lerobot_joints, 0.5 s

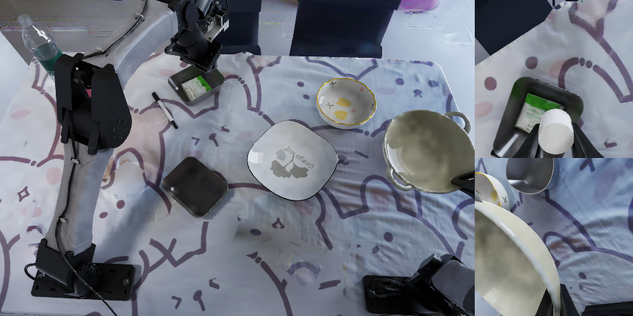R joints -45 67 52 -72 -30 4, 190 -394 150, 39 33 -86, -64 -57 -52, 7. L joints -22 141 134 -63 3 8, 517 118 97, 30 -16 -94, -50 -86 -1, 30. Camera -77 -1 737, 46 4 -89, 5 -100 -2
{"right_j1.pos": -45.5, "right_j2.pos": 66.9, "right_j3.pos": 52.2, "right_j4.pos": -72.1, "right_j5.pos": -30.2, "right_j6.pos": 4.1, "right_grip.pos": 8, "left_j1.pos": -21.5, "left_j2.pos": 140.9, "left_j3.pos": 134.4, "left_j4.pos": -63.2, "left_j5.pos": 3.0, "left_j6.pos": 7.7, "left_grip.pos": 33}

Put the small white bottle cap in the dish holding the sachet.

{"right_j1.pos": -45.5, "right_j2.pos": 66.9, "right_j3.pos": 52.2, "right_j4.pos": -72.1, "right_j5.pos": -30.2, "right_j6.pos": 4.1, "right_grip.pos": 0, "left_j1.pos": -19.5, "left_j2.pos": 143.7, "left_j3.pos": 125.2, "left_j4.pos": -54.1, "left_j5.pos": 6.3, "left_j6.pos": 11.8, "left_grip.pos": 0}
